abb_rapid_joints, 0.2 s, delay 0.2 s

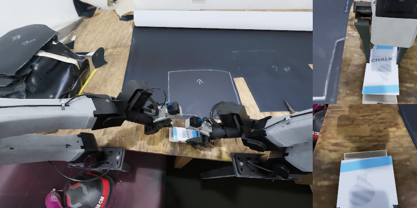R joints 54 82 6 36 -26 -19, 100 -46 19, 4 82 -58, 100 -7 -2, 47. L joints -55 65 25 -5 22 23, 118 33 88, 7 -75 -66, -100 -6 -3, 15. Camera -71 48 532, 52 7 -85, 5 -100 -5
T_ROB_R: MoveAbsJ [53.8,82.1,6.0,35.8,-26.4,-19.4], vmax, fine, tool0;
T_ROB_R: g_MoveTo 47.5;
T_ROB_L: MoveAbsJ [-54.7,65.0,24.5,-5.0,22.1,23.2], vmax, fine, tool0;
T_ROB_L: g_MoveTo 14.9;

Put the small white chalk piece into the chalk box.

T_ROB_R: g_MoveTo 42.1;
T_ROB_L: MoveAbsJ [-57.0,72.0,17.7,9.6,23.1,20.1], vmax, fine, tool0;
T_ROB_L: g_MoveTo 11.5;
